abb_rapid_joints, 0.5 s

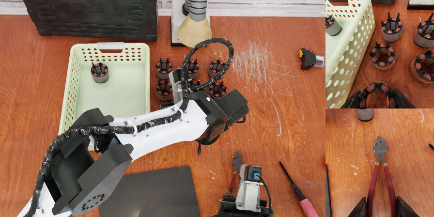R joints 73 73 26 -39 45 85, 149 -170 43, 69 -10 -72, -14 -99 0, 41. L joints -56 139 110 -55 -49 -68, 375 -25 47, 66 36 -66, 33 -93 -18, 48. Camera 1 10 732, 48 -2 -88, -1 -100 2
T_ROB_R: MoveAbsJ [73.2,73.1,25.6,-39.3,44.5,84.6], vmax, fine, tool0;
T_ROB_R: g_MoveTo 41.2;
T_ROB_L: MoveAbsJ [-56.0,138.6,110.4,-54.9,-48.9,-68.0], vmax, fine, tool0;
T_ROB_L: g_MoveTo 48.2;

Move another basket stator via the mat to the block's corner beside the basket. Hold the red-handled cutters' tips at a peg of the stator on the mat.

T_ROB_R: MoveAbsJ [73.2,73.3,25.6,-39.3,44.6,84.9], vmax, fine, tool0;
T_ROB_R: g_MoveTo 34.6;
T_ROB_L: MoveAbsJ [-56.1,138.6,110.5,-56.0,-50.3,-68.5], vmax, fine, tool0;
T_ROB_L: g_MoveTo 41.9;
